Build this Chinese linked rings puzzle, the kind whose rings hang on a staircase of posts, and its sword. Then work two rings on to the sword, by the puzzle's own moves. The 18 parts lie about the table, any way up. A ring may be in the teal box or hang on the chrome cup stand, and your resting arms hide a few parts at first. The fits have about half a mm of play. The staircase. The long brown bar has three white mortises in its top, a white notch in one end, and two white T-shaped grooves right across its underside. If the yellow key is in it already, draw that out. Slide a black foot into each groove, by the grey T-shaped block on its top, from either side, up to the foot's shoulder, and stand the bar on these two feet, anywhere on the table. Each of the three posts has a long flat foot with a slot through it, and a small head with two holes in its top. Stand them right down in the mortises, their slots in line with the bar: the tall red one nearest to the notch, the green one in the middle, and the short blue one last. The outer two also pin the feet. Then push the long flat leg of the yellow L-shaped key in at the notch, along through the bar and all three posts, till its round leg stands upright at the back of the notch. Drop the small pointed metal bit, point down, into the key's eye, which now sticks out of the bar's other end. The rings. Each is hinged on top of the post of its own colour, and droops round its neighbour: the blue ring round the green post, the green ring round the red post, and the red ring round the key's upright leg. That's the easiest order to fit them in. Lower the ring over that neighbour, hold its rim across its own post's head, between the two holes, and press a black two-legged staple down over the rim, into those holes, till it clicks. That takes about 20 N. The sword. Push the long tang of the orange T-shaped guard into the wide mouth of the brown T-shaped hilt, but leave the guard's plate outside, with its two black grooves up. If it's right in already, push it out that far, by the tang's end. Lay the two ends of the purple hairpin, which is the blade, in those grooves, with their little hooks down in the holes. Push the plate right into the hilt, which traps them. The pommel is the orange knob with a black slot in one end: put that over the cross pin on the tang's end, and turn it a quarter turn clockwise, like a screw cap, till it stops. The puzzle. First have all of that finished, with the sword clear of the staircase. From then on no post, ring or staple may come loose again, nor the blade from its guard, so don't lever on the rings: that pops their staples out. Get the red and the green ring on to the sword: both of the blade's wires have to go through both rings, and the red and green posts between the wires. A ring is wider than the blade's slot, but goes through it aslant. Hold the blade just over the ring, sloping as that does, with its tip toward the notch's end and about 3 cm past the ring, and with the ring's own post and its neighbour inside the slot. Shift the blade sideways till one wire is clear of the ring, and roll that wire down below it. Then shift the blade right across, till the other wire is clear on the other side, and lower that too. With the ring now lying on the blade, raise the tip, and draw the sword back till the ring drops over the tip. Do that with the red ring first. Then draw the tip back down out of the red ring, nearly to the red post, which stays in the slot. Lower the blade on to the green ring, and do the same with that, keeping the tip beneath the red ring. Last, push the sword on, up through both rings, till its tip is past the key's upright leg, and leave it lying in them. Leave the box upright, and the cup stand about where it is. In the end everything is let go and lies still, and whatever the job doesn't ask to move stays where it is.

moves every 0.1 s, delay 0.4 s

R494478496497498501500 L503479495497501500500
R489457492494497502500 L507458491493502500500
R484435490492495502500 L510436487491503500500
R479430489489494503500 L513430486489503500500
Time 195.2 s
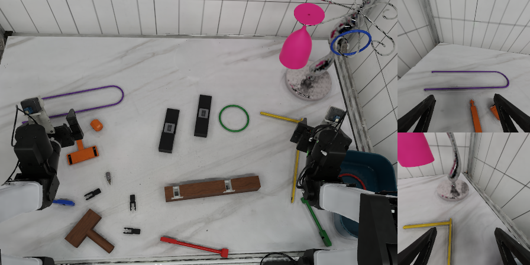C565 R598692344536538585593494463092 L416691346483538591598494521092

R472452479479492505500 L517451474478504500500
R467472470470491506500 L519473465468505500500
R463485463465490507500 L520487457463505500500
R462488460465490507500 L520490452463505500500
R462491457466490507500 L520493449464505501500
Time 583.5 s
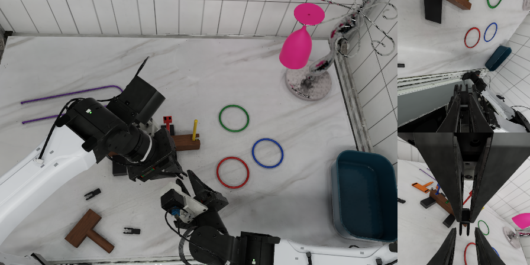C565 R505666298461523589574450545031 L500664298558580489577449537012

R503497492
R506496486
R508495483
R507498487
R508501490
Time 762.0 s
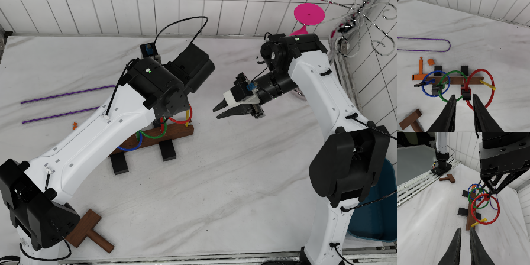C565 R522661335416548473458477588015 L486662341485587547595500530027

L506484491
L504488492
L503496492
L501504494497500502500
L501505496497500502500
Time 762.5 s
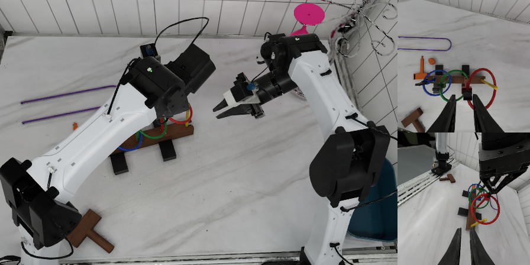C565 R522661335416548473458477588015 L486661340485587546595500531027

L503504497
L503504498
L503503499
L502501499
hold
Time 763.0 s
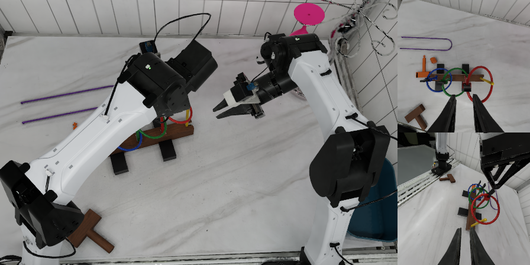C565 R522661335416548473458477588015 L486658339485588546595501531027

hold
hold
hold
hold
L494499502
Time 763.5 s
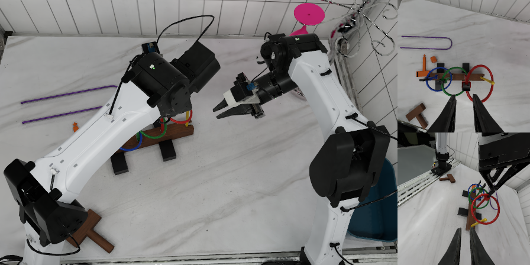C565 R522661335416548473458477588015 L487659338484588544595502531027

L488497504499499499500
L482495506498499498500
L477494507498498498500
L474492507498498498500
L475490505498499498500
L473490504497500498500
L469489504497499498500
L465489505497499497500
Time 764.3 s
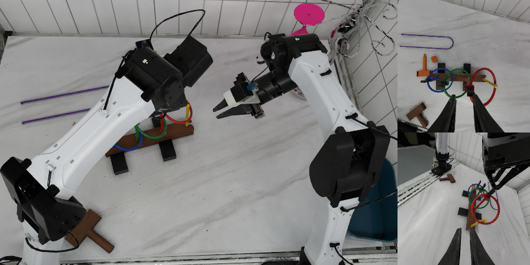C565 R522661335416548473458477588015 L484660340484589542594501533027

L463490505498499497500
L460494506497498496500
L458498508496498496500
L462499510497498495500
L462503509497498495507
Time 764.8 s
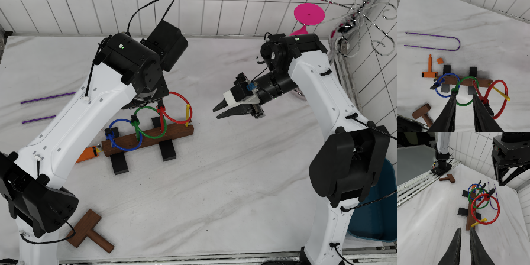C565 R522661335416548473458477588015 L474660344484592536593501538027

L464505508496498494507
L463507509496498494500
L474501507499499495500
L477510505497498495500
L477518505495497494500
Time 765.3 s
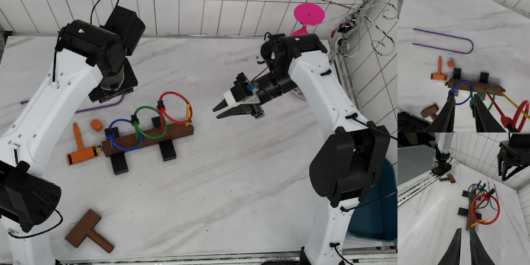C565 R522661335416548473458477588015 L457664347485595526589501545031

L473525506492496493500
L474535505491494493507
L482545502489493493507
L491550498488494492500
L498548498490494493500
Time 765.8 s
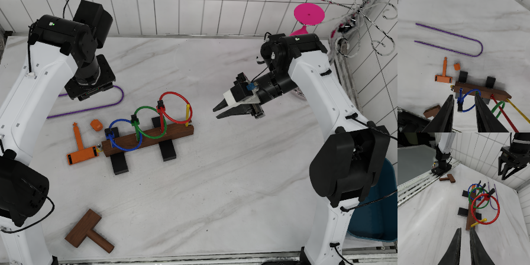C565 R522661335416548473458477588015 L446668349490598520586499551033

L502543497493494493500
L501536498495494494500
L501527499497494495500
L500523501498495497500
L499521499498496497500
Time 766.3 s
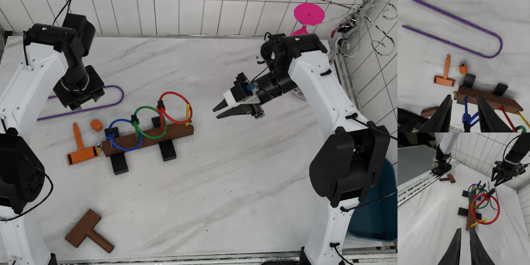C565 R522661335416548473458477588015 L440684348496600505581500559039

L498520498498497498500
L498518498498497498500
L497516499498497498500
L497515498498497499500
L497515497498497499500
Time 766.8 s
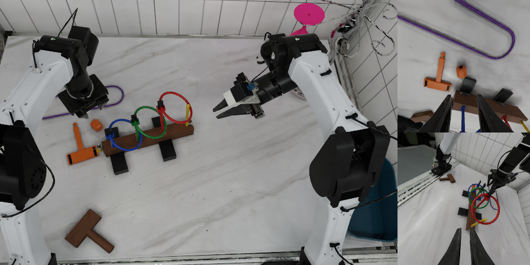C565 R522661335416548473458477588015 L441693348501600501578499562039

L497515496498497499500
L497513497498498499500
L497510498
L496508498
L496507497
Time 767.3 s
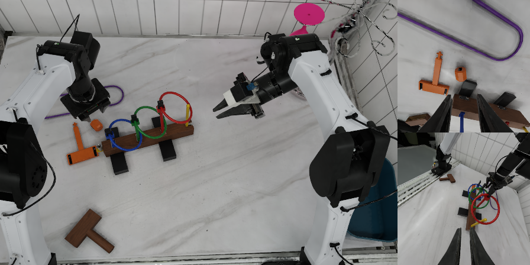C565 R522661335416548473458477588015 L442697348502600500577499564039

L496506497
L496506496
L496505497
L498503498
hold
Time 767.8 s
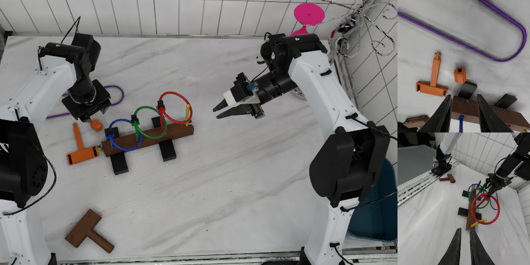C565 R522661335416548473458477588015 L442699348502600500577498564039

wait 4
L500509500500499500500
L500516500500498500500
L500519500500497500500
L500515502
L501512504502498500500
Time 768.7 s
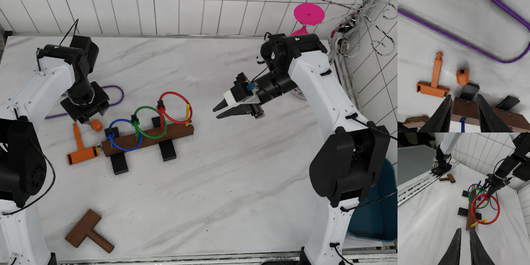C565 R522661335416548473458477588015 L441700347503600499576499565039

L501509505503498500500
L501509504503498500500
L501509504503499500500
L500508504
L501508504503499500500
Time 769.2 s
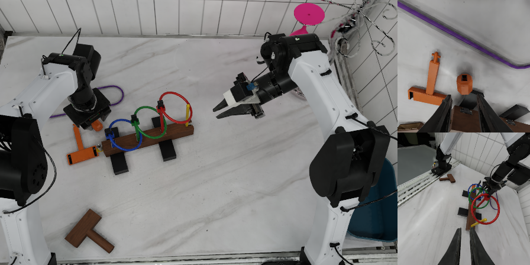C565 R522661335416548473458477588015 L441707346503600497574500567039

L501506504
L500503503
L500500503
L500499502
hold
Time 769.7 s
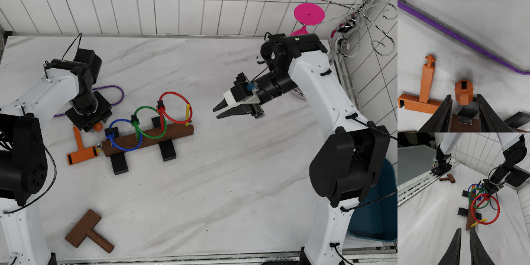C565 R522661335416548473458477588015 L441711346503600499573498568039

hold
L500502501
L500504501499500500500
L500507501
L500509501498500500500
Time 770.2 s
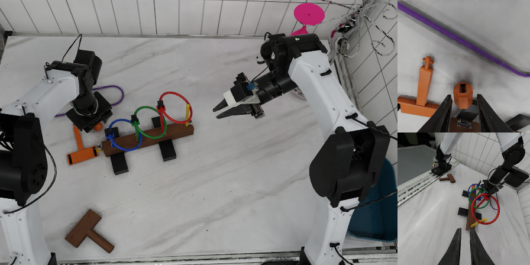C565 R522661335416548473458477588015 L441711347503600500573498569039

L500506501
L500502502
L500498503
L500498503
L500498503
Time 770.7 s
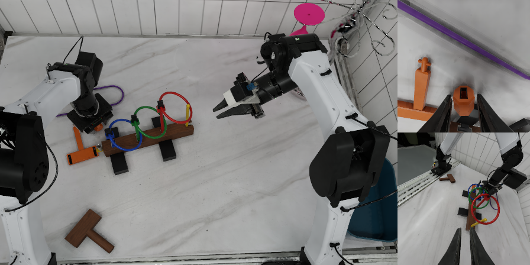C565 R522661335416548473458477588015 L441714346503600499573499569039

L500498503
L500498503
L500498503
L500498503
L500498502
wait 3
L500500499499500501475
L500500499499500501475
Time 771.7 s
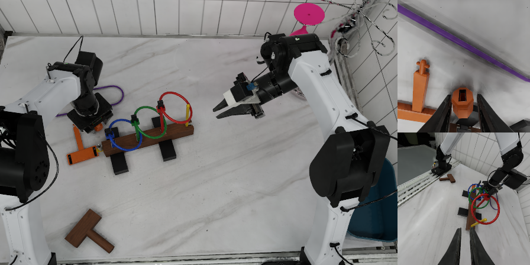C565 R522661335416548473458477588015 L441714347503600499572498569039

L500500499499500501486
L500501498499500501489
L500501498500500500489
L500500498500500500489
hold
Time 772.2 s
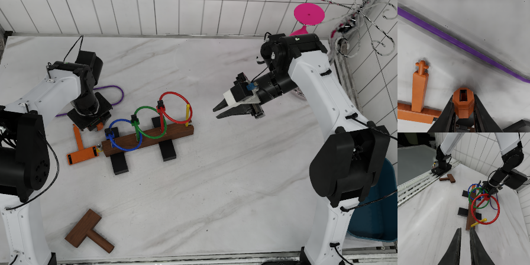C565 R522661335416548473458477588015 L441714347503600499572498569025

hold
hold
hold
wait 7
L500489499
L500478499
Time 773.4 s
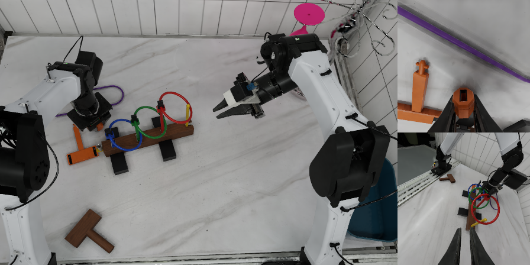C565 R522661335416548473458477588015 L441714347503600499572498569025

L500467499
L500457503
L501461508504500500490
L501469507504500500490
L501478505504500500490
L500482506504500500490
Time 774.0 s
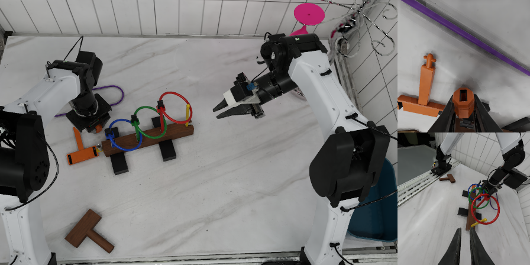C565 R522661335416548473458477588015 L441711345503600495572501569025

L500482508505500500490
L500483509505500500490
L500484509505500499490
L500487508504500499490
L500494504
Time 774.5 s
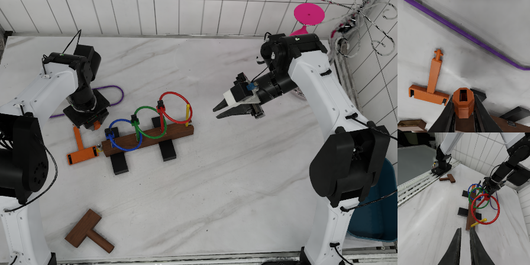C565 R522661335416548473458477588015 L441707344502600494572502569025

hold
L501503499
L500503499
L500503499
L500502499
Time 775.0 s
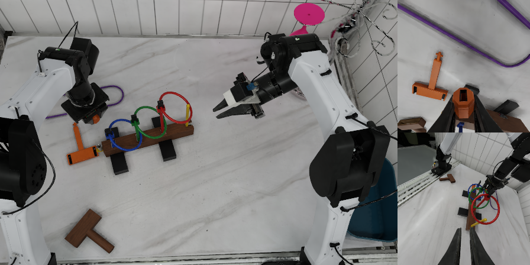C565 R522661335416548473458477588015 L441702347503600499572499569025

L500502499
L500502499
L500502499
L500502499
L501502499
L501502499
L500502499
L500502499
L500502499
L500502500
L500502500
L488497495500503500490
L475492491500505501490
L463489487500508501490
L457482488503509500490
L463481489504510500490
L464488488503511500490
L465497489503513500490
L463503489502513500490
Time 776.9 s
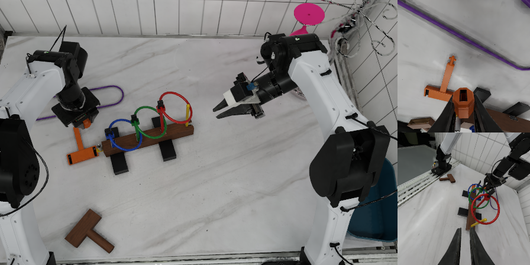C565 R522661335416548473458477588015 L433703343503600496575501567025

L462508490503512500490
L465509494505512500490
L470509496506511501490
L477505501506510501490
L485506506506508501490
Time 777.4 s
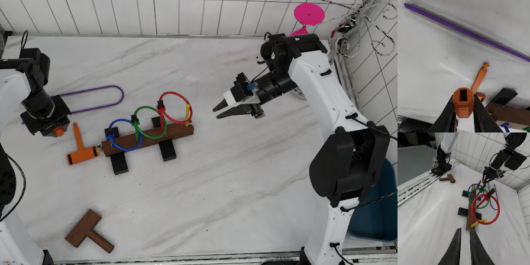C565 R522661335416548473458477588015 L417702336504600494581501559025

L491507508506506501490
L494510507505504501490
L495511506504503501490
L495509506504502501490
L495509506504501501490
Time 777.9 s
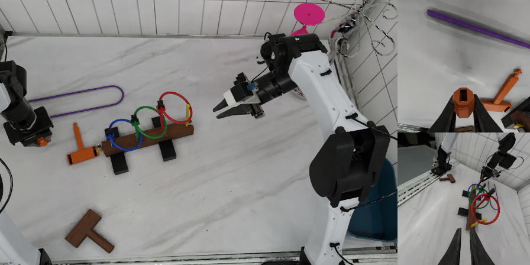C565 R522661335416548473458477588015 L407708332504600494586499551025

L496510505
L497511505
L497511505
L497509505
L498507504
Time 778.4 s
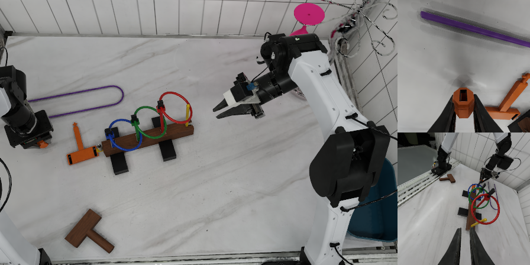C565 R522661335416548473458477588015 L406711332503600497588499548025

L498507504
L498507503
L498506502
L499506502
L499506501
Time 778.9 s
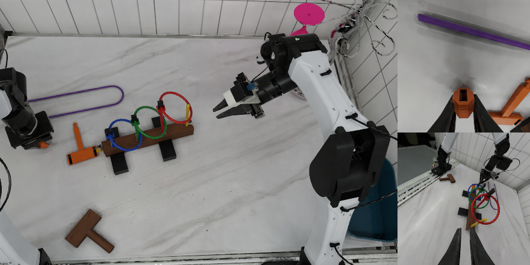C565 R522661335416548473458477588015 L405712332503600499588498548025

L499505500
L499503500
hold
hold
L500501499499500500518
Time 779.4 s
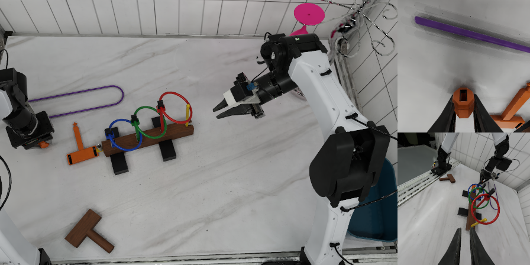C565 R522661335416548473458477588015 L405714333503600499588498548025

L500501499499500500518
L500501499499500500514
hold
hold
hold
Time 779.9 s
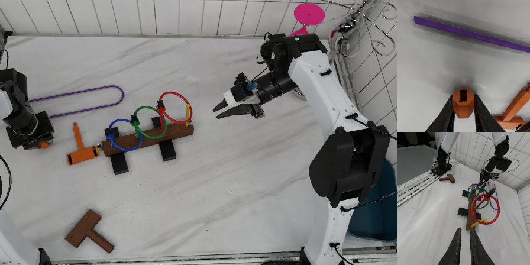C565 R522661335416548473458477588015 L405714333503600499588498548035

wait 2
L499490500
L499482500
L499474501
L499467503
L501459500502501500500
L502451497502502501500
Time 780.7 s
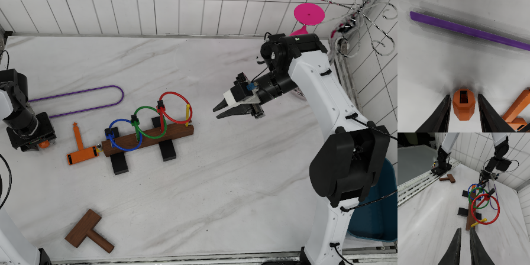C565 R522661335416548473458477588015 L405714332503600498588498548042

L511446484503510501500
L520445473503517501500
L526452464502521500500
L530462460501524500500
L524475466500520500500
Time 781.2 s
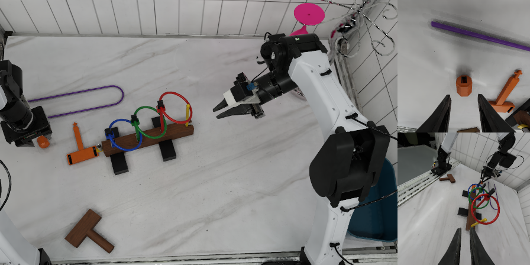C565 R522661335416548473458477588015 L405705332504600496588499547042

L523480467499520500500
L524481467500521500500
L522483472501518500500
L523485469502520500500
L524488467502521500500
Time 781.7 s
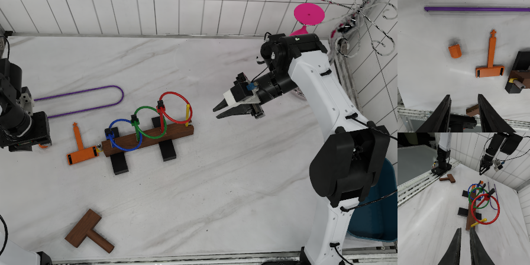C565 R522661335416548473458477588015 L413690322503600498597498525042

L521492472501518500500
L522495471501519500506
L523499470502520500506
L520501473502517500500
L520503475503517500500
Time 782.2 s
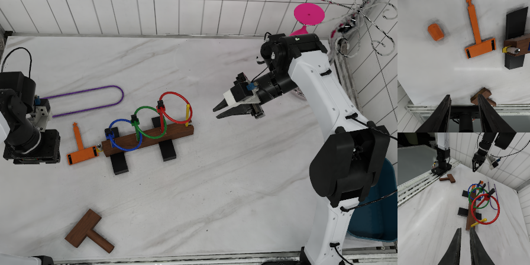C565 R522661335416548473458477588015 L422687311502600497600498501042

L521507475503518500500
L519509477503517500500
L520512478504517499500
L520513481505516499500
L521515481505516499500
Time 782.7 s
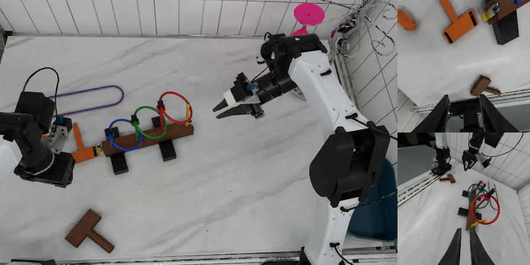C565 R522661335416548473458477588015 L430688300501600495598498478048

L515508490505511498500
L512506494505508498500
L512506495505508498500
L512508492504508498500
L511507493504507498500
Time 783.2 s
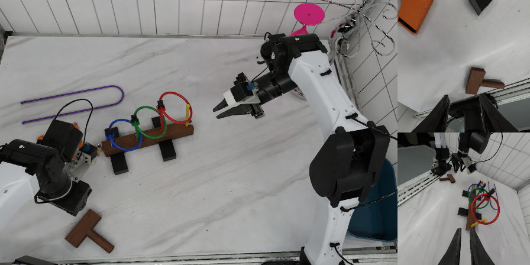C565 R522661335416548473458477588015 L438694289499600494590498457048

L509504496504506498500
L509503497504505498500
L508503497504504498500
L508503497504504498500
L508503496504504498500
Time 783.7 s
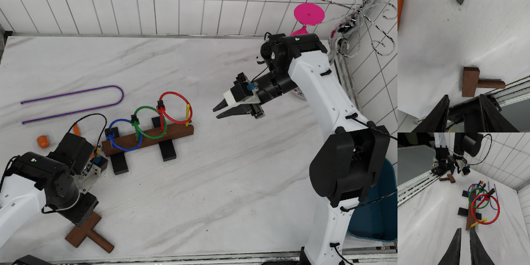C565 R522661335416548473458477588015 L442698286498600495585499448048

L507502498504503498500
L505501500504502498500
L504499502503500498500
L504498502503500498500
L504498502503500498500
